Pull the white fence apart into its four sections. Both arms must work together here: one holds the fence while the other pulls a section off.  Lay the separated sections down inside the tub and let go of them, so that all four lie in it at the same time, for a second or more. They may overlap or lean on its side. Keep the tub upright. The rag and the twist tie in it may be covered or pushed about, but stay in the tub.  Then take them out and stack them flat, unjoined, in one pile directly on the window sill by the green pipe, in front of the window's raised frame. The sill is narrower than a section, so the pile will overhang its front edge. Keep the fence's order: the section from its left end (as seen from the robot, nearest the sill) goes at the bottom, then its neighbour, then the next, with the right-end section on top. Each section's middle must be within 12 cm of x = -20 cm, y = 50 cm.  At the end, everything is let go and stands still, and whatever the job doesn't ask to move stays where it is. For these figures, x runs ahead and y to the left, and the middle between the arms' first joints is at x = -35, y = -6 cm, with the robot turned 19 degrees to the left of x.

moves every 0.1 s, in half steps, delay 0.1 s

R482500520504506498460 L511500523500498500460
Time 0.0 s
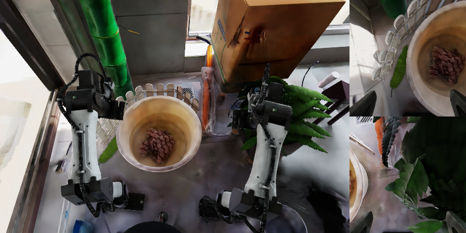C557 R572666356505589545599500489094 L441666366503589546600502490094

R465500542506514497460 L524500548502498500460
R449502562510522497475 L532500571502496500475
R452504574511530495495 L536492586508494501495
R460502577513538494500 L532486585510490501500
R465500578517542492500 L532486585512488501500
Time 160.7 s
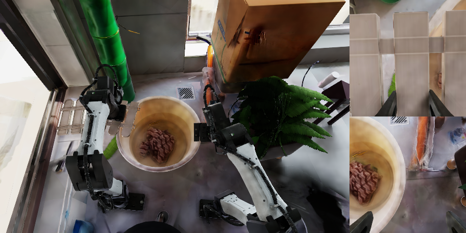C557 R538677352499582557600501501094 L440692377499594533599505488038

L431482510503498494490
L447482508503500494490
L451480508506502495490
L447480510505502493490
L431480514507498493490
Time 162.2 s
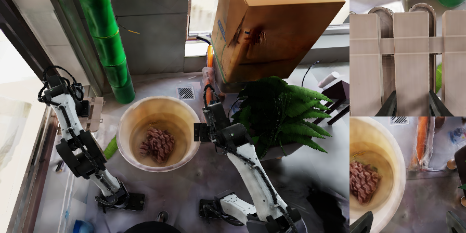C557 R538677352499582557600501501094 L401693380494594534599502510038

L476480515510504497490
L481480514510504497490
L481480512510504497490
L483480512510504497490
L483480512510504497490
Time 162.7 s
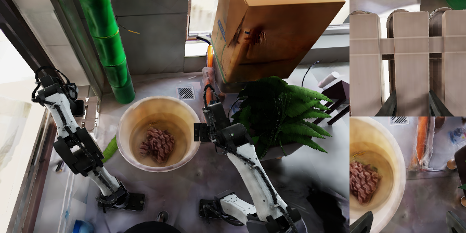C557 R538677352499582557600501501094 L395693381494594534599502513038

L483482512510504497490
L487482512510506497490
L493480511508506497490
L497480510508506497490
L501478510508508497490
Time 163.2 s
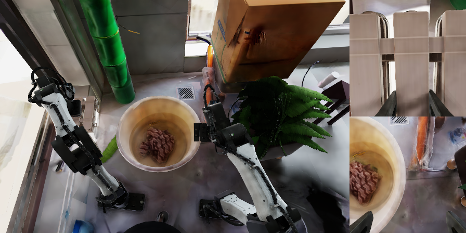C557 R538677352499582557600501501094 L392693381493594535599502514038

L503482508508508497490
L503482508508508497490
L503482506508506497490
L503482506508506497490
L503482506508506497490
L503482506508506497490
L503482506508506497490
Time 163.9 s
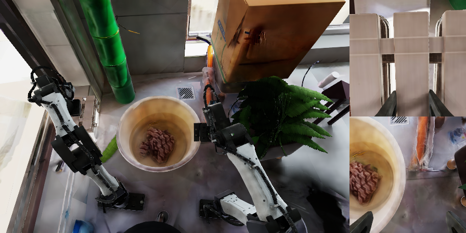C557 R538677352499582557600501501094 L392693382494593535599502514038

L503484506506506497490
L503486506504504498490
L504494502
L506502497
L506504495
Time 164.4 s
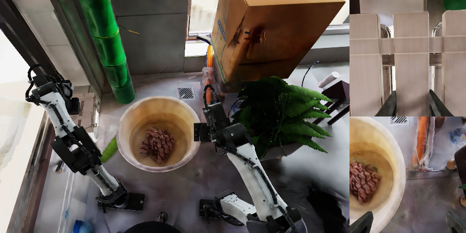C557 R538677352499582557600501501094 L392690383494592539599501512038

L506504495
L506504495
L504504496
L504504496
L504504498
L502504498
L502504498
